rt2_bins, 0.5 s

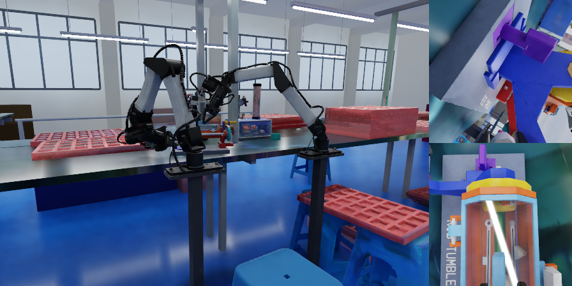R 345 124 150, 16 49 -85, 96 -30 1, 20. L 288 295 65, 38 -86 -35, 49 -14 86, 18. Camera -882 649 288, 89 -42 -18, -43 -90 0

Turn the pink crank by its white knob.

0 129 128 128 128 128 128 198 128 128 128 128 128 128 220
